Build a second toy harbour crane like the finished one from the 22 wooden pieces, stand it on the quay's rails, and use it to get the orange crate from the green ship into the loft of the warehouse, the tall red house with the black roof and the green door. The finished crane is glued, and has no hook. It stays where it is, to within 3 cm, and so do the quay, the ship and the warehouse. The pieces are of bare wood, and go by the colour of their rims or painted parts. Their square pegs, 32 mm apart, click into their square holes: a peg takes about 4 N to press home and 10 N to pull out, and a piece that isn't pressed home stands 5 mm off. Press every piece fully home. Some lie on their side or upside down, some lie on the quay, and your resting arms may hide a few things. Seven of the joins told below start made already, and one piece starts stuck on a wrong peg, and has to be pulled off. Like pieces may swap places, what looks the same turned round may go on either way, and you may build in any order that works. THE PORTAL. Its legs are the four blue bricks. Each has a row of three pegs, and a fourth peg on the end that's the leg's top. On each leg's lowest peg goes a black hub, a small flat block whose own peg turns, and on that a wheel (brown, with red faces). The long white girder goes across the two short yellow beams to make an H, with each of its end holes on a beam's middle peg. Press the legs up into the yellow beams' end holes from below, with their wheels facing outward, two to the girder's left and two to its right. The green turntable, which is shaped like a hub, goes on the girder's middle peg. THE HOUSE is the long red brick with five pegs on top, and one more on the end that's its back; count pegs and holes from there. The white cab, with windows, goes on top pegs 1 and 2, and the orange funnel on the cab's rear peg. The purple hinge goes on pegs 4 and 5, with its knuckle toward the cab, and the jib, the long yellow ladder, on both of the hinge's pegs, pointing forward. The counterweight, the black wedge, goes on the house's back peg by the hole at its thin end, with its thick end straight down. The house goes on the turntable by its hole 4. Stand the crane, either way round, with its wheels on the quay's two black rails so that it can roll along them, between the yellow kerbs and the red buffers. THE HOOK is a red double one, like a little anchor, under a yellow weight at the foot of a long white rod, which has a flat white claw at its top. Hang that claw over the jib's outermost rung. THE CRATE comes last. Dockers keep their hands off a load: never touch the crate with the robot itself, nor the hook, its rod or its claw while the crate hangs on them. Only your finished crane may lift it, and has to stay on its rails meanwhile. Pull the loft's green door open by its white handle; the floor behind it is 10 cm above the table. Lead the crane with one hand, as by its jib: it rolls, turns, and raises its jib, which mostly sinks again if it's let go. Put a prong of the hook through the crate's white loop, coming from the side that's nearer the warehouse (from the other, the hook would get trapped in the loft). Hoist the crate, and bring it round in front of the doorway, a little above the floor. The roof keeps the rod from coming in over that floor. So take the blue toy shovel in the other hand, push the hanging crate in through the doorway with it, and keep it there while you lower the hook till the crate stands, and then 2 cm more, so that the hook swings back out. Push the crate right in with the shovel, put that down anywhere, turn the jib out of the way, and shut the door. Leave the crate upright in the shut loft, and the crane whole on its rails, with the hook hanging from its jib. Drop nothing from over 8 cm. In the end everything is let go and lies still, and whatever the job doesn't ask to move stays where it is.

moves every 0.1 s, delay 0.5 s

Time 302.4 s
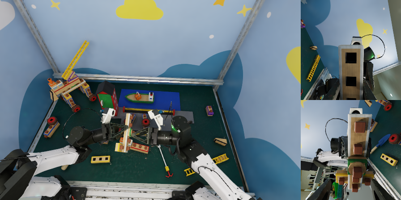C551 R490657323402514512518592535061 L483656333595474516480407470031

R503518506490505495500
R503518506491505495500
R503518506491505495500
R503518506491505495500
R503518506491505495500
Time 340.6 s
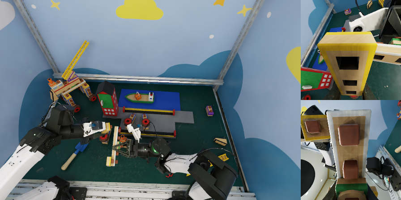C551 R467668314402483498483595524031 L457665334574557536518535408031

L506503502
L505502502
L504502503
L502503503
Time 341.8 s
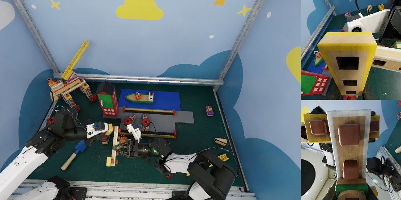C551 R468668314402482498482595524031 L460668334577553535522530407031

L499504502
L499504502
L499503502
L499502501
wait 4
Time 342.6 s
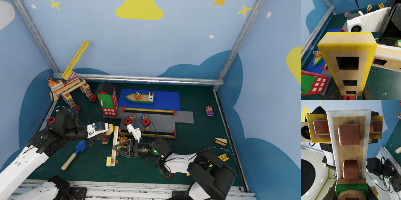C551 R468668314402482498482595524031 L460669334577554535522530407031

L502500501500500501490
L505500502501501502490
L507501503
L506499504
L504497504
R500498498 L504496503
R500498498 L503496501
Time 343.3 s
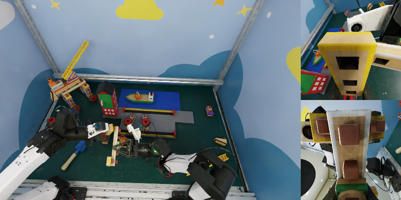C551 R468668314402482498482595524031 L460670335576555535521530407031

R500498498 L503496501
R500499498 L504495499
R499500499500499500490 L504493497
R499501500499499499490 L505492495501502498490
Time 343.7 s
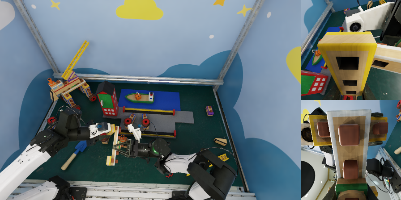C551 R468669315402482500482595524031 L461671335575556535521530407031

R499502500 L506490493501503498490
R499502501499500499490 L507489490501504497490
R499504502 L507487489501505497490
R499504502498500498490 L507487488501506496490
R499505502498500498490 L506488489501506496490
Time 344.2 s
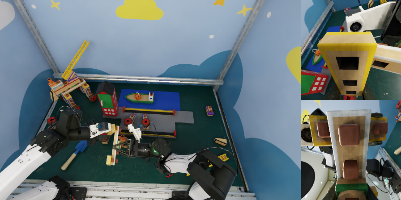C551 R468669315402482500483596524031 L461671336574556536522530407031

R500503502 L506488490501505496490
R500503502 L506488491500505497490
R500502503 L507490492500505497490
R500501503 L509492494500504497490
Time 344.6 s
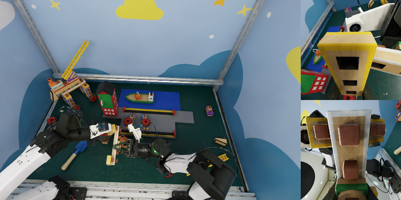C551 R468669315402482500483596523031 L461671335574556537522531408031

R500499502499500500490 L507493496500503498490
R500498500500500500490 L506495498500503499490
R500496498501499501490 L503495498500503499490
R500495497502498501490 L501495499
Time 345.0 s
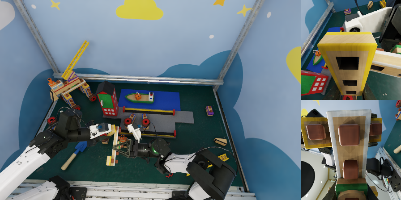C551 R467669314402483499483596523031 L462670334575556536522531407031

R500495497502498501490 L501495499
R500494497 L502495498
R500494498 L503495497501503499490
R500494498 L503495497501503499490
